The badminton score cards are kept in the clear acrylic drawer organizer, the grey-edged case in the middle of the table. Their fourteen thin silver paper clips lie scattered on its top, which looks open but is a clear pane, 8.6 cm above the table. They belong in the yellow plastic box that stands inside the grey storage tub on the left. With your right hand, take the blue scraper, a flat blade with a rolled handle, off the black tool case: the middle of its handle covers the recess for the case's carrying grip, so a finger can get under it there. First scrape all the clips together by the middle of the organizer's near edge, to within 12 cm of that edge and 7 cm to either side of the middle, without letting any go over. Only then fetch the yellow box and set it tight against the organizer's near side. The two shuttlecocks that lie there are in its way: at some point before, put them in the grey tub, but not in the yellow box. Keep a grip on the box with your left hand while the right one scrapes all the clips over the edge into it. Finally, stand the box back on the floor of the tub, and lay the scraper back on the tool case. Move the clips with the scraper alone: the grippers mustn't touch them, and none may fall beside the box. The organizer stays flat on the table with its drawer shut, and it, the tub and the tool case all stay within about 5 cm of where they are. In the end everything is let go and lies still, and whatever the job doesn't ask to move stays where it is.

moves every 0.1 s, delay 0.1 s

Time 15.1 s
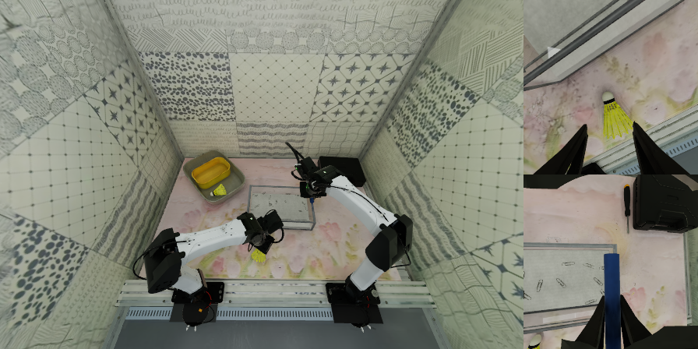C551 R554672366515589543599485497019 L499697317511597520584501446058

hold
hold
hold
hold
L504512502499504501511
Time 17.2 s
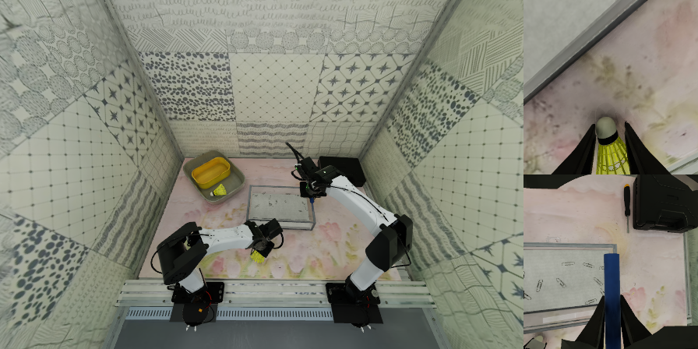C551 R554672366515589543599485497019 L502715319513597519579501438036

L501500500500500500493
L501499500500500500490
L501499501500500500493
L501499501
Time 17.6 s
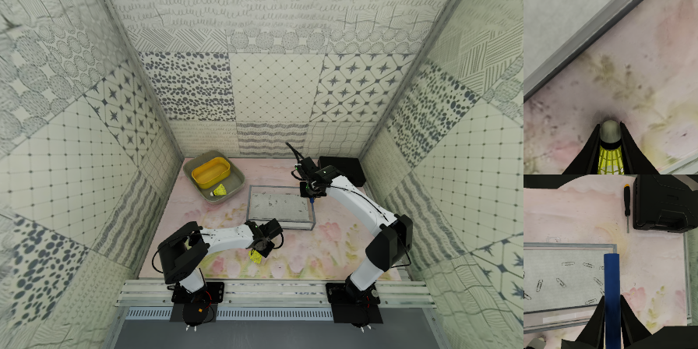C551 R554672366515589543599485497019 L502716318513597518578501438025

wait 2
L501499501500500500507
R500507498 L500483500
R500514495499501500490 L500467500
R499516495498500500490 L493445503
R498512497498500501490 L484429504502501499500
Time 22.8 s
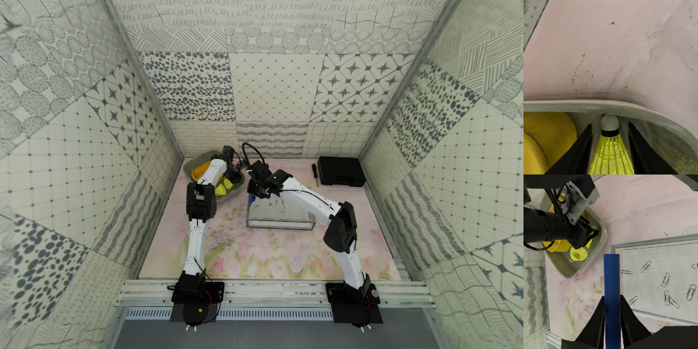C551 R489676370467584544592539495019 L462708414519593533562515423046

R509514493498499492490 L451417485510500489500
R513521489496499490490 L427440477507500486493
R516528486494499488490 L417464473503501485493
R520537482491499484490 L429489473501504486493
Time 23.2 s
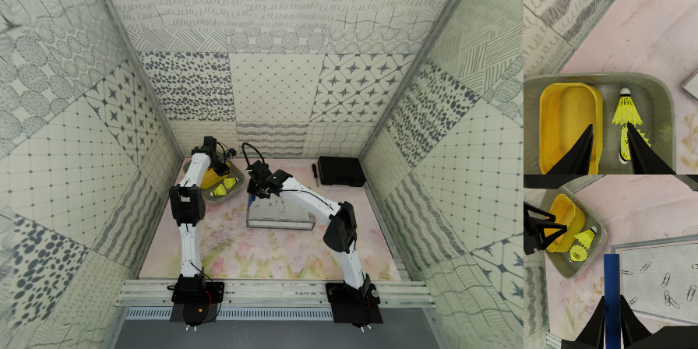C551 R489676370467583544592539495019 L446690411527588540567513427042

R525545477488498481490 L446501475502507486500
R535543479489499480490 L478509484503509490500
R544541481490500479490 L502512495505509494500
R554541481489500479490 L514503503507508497500
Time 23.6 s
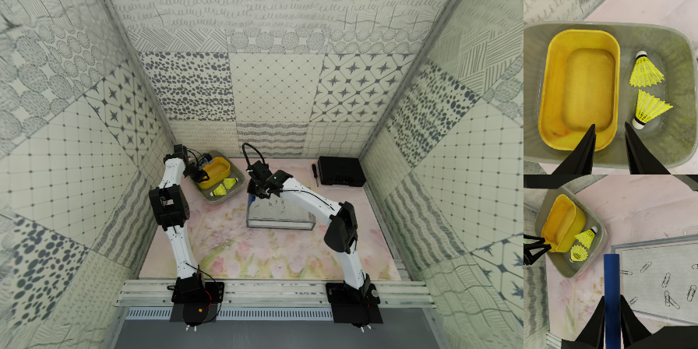C551 R490676370466583545591541495019 L424697403537585537570501428038

R562540478488499478490 L514495506507507499500
R569540478488499478490 L509487507507505500500
R570539477488499478490 L505485506506504500500
R568538477488499479490 L505486504505503500500
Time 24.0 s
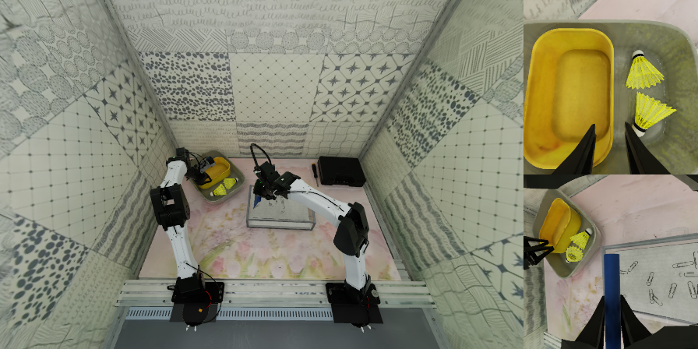C551 R499677370467583545592540495019 L427699404539584537568501426038

R566538477487499480490 L505486503505503500500
R566537476487498481490 L504487503504503500500
R566536475487498481490 L503487502504502500500
R565535475487498482490 L502488501503501500500
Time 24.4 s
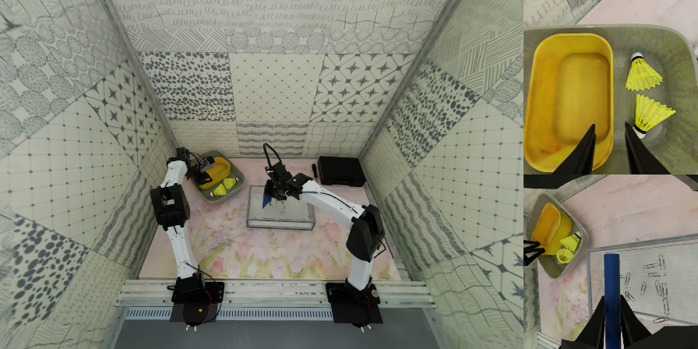C551 R509677369468583546592539494019 L428699405541583538566502425038

R563533474487498483490 L501489501
R543522481491498488490 L500490501
R523511487495497493490 L500494501
R508497492498497496490 L499498501
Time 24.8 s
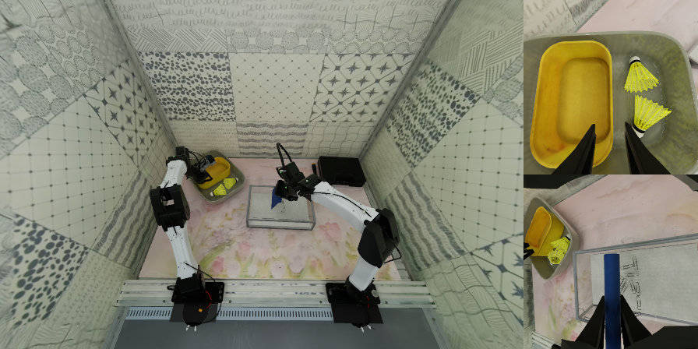C551 R519677369469583546592538494019 L428696405541582540565504425038

R501484495500497499490
R502474497502488496490
R502465501505479493490
R503470506509469490490 L500502499
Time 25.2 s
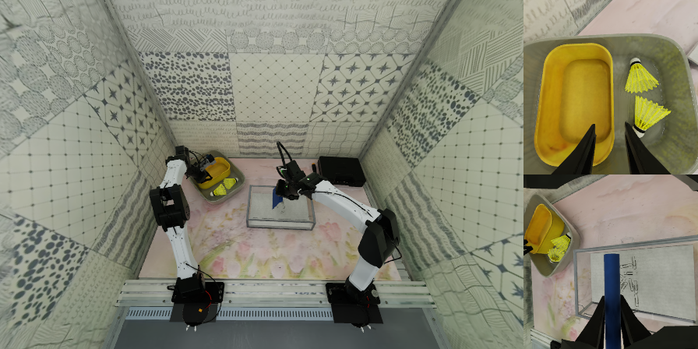C551 R519672370467583545593536501019 L428695405541582540565505425038

R504483507510462487490 L500502499
R505497504510457484490 L500502499
R502500504511454483490 L500502499
R500497504512452484490 L500502499
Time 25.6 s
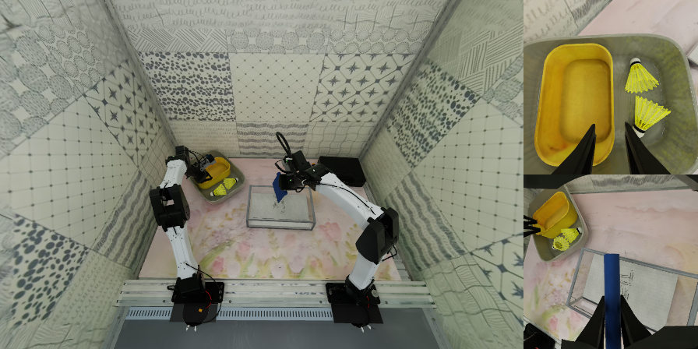C551 R521669374463583542592525531019 L428695405541582540565505425038

R499492505513451485490 L500502499
R499491505514451486490 L500502499
R500493503513451485490 L500502499
R501495501512451485490 L500502499
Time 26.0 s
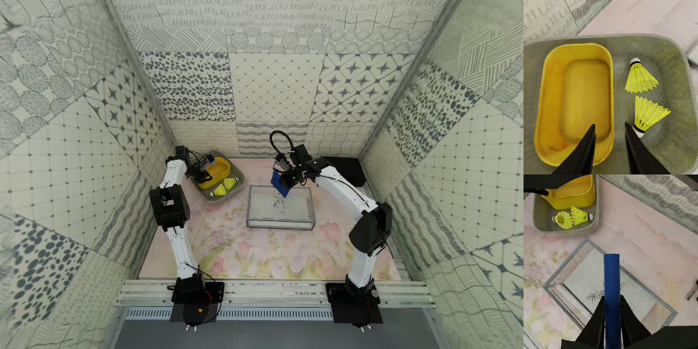C551 R522668378459584536573506568019 L428695405541582540565504425038

R501495501512450485490 L500502499
R502497499511451485490 L500502499
R503498498511451485490 L500502499
R502510494507460488490 L500502499
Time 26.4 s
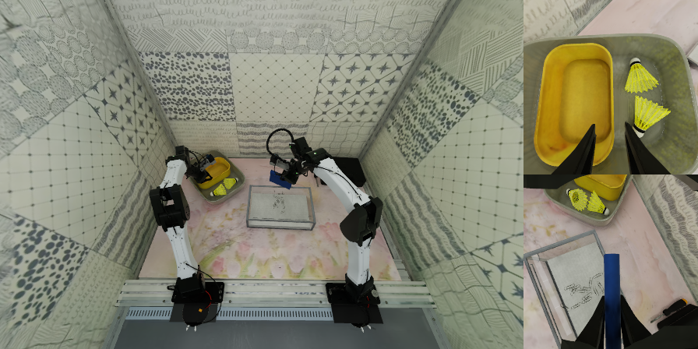C551 R522667383458586529536486592019 L428695405541582540565504425038

R502521490504469491490 L500502499
R502519486500480495490 L500502499
R500512488499487498490 L500502499
R498499492500492501490 L500502499
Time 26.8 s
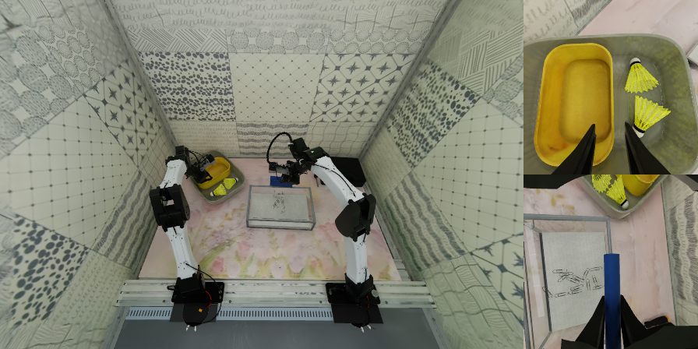C551 R523673383460589522509480598019 L428695405541582540565504425038

R498496494500495502490 L500502499
R498496493499496502490
R499496493498497502490
R499496493498498502490
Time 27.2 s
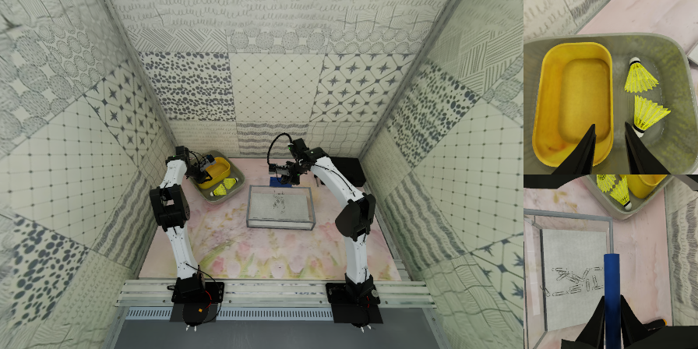C551 R522673383459588522505478597019 L428696405541582540565504425038

R500497494
R501497495
R501497496
R501497497
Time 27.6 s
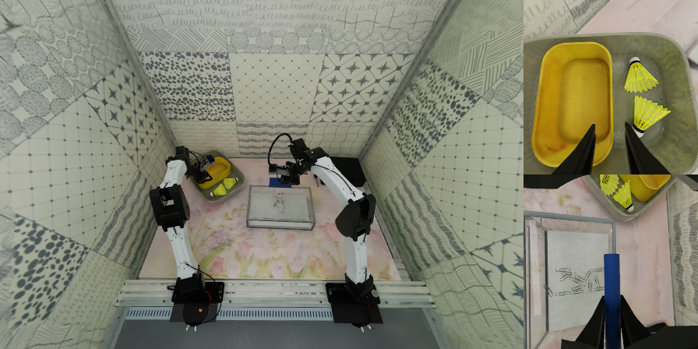C551 R522673382457588520503480598019 L428696405541582540565504424038

R501496498
R501496499
R501496499
R501496500
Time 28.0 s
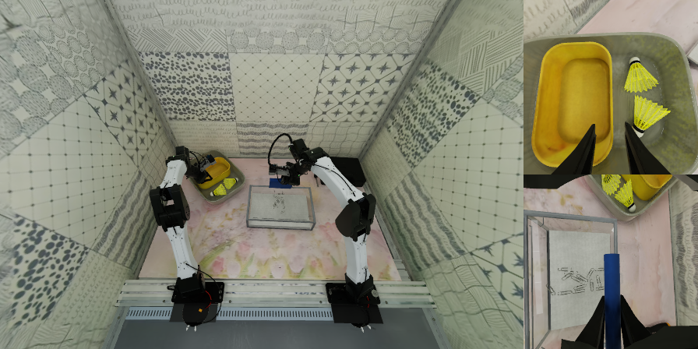C551 R522673381457588519503481598019 L428696405541582540565504424038

R500497500
R500498501
hold
hold
